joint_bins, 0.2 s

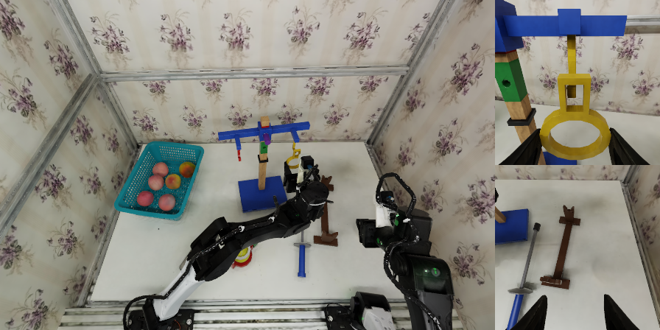R joints -10 38 53 -57 -6 -6, 210 -321 241, 75 -1 -66, -1 -100 0, 53. L joints -61 135 110 26 -69 1, 419 -135 256, 99 14 0, 14 -99 1, 63. Camera -113 27 923, 63 0 -78, -2 -100 -1

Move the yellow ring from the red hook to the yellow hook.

128 128 128 128 128 128 145 130 131 132 125 130 127 142
